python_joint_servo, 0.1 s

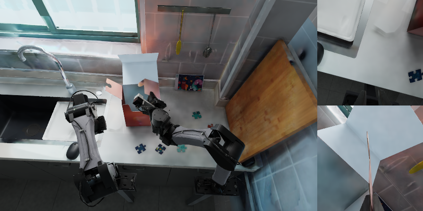R joints 57 100 55 48 43 -49, 355 89 253, 97 24 1, 15 -66 74, 4. L joints 25 65 64 -78 6 5, 186 323 178, 20 -1 -98, 33 -94 7, 17. Camera -171 42 967, 54 1 -84, 5 -100 2
right.servo_j([0.992, 1.742, 0.954, 0.834, 0.754, -0.858])
right.gripper.move(0.004)
left.servo_j([0.435, 1.127, 1.120, -1.369, 0.105, 0.087])
left.gripper.move(0.017)

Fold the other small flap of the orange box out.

right.servo_j([0.974, 1.686, 0.903, 0.900, 0.792, -0.487])
right.gripper.move(0.003)
